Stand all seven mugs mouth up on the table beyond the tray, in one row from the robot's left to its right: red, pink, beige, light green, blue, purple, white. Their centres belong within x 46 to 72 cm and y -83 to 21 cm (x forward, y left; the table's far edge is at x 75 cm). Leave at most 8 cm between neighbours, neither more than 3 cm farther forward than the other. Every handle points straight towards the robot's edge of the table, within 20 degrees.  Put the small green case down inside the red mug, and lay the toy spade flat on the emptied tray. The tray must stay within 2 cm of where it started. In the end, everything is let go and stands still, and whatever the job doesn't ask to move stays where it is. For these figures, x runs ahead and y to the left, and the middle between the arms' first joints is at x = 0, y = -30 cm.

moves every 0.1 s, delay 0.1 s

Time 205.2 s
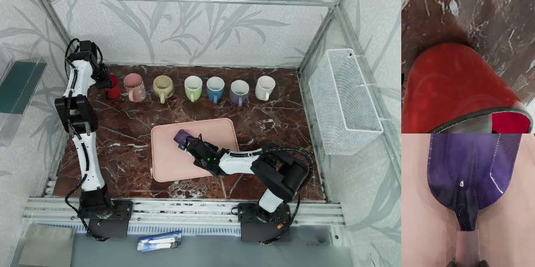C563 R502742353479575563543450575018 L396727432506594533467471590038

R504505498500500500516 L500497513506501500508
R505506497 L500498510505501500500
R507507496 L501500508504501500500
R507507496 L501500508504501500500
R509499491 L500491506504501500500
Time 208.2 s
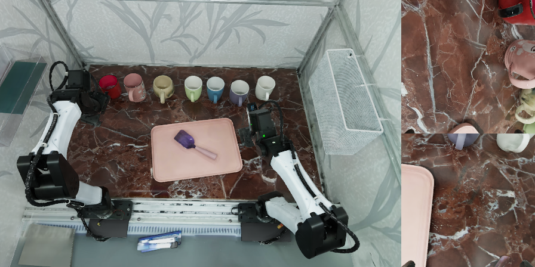C563 R554704361508573568596476515076 L408700375499590545534458584074

R522491499499511506500 L507493481511512507500
R520491500500510505500 L507490485512511506500
R515494499499508504500 L506489493512509506500
R512496498499506504500 L505492496510508505500
R511496498499506504500 L505493499509507504500
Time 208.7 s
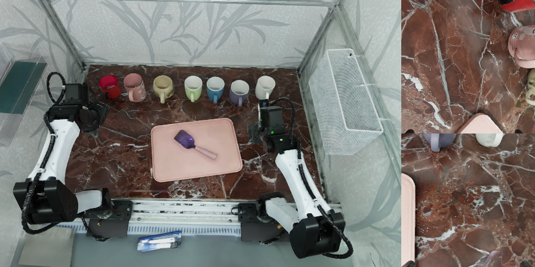C563 R561701362512573567598480504076 L410700365499587549544456578074

R510497498499505504500 L503493500509506504500
R508497498499505503500 L503493500509506503500
R508497498499504503500 L504493500510506503500
R508497498498505503500 L504493501509505503500
R508498498498505503500 L504493502509505503500
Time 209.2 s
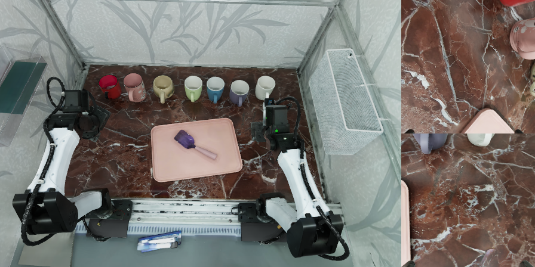C563 R565700363514573567598482499076 L410701361499586551548455575074

R505498498499504503500 L503492505509505502500
R503500497499502502500 L502493507508504502500
R502500497 L502493509507503502500
R502500497 L502493510507503501500
R502500497 L502493510507503501500
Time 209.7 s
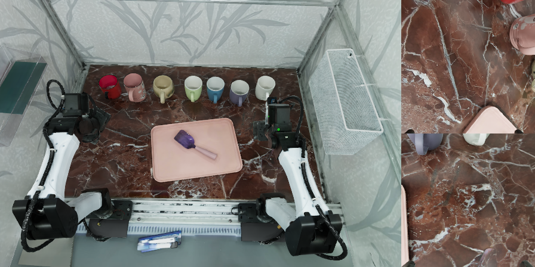C563 R566700363514574566599483498076 L410701360499585552550455574074

R502500497 L502493510507503501500
R501499497 L502493510507503501500
R501499498 L502493510507503501500
R500498499 L502493508507502501500
R500498499 L502494506505502500500
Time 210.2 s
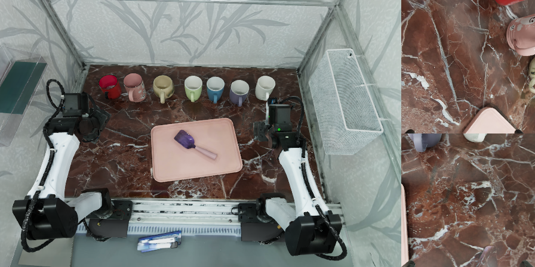C563 R566700362514575565599483498076 L410700362499584555551453572074

R500497500 L502495504504501500500
R500497500 L502497503
R500497500 L502498502
R500497500 L502498502
R500498500 L502498501
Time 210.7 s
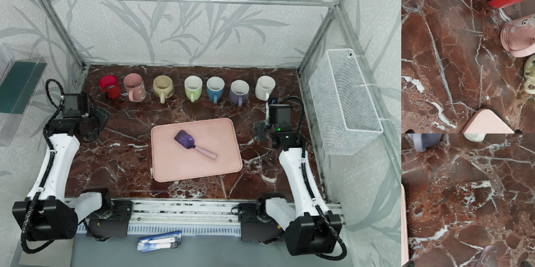C563 R566700362514575565599484498076 L411699362500582557552452571074

R501498500 L501498501
R501498500 L501498501
R500498500 L501498501
R500498500 L501498501
R500498500 L501498501
R500498500 L501499501
R500498500
hold
R500498500
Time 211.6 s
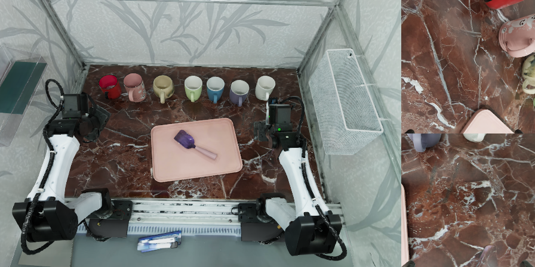C563 R566700362514575565599484497076 L411699362500582558552451570074

R500498500
R500498500
hold
hold
hold
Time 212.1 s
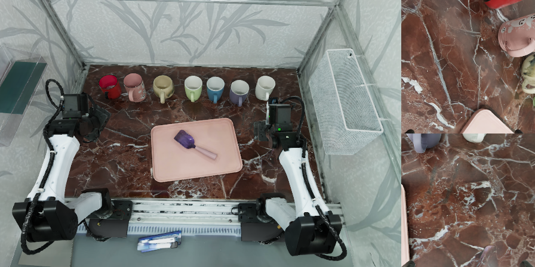C563 R566700362514574565599484497076 L411699362500582558552451570074

hold
hold
hold
hold
hold
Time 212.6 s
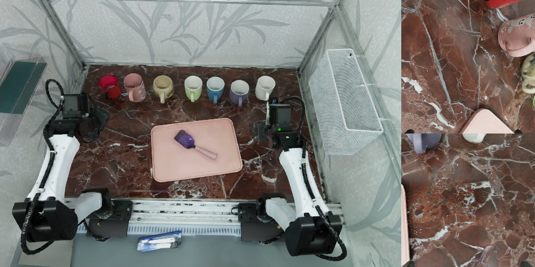C563 R566700362514574565599484497076 L411699362500582558552451570074

hold
